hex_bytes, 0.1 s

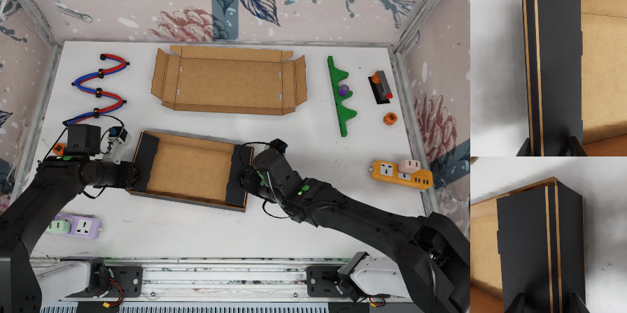R 51 784 263, -45 78 44, 81 56 -16, 39. L -249 793 274, 32 90 29, 94 -28 -17, 31. Camera 847, 2 92 38, 100 -2 0

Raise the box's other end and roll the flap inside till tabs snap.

7F681280E7268087B592E8127EA7FF82D804803ABE
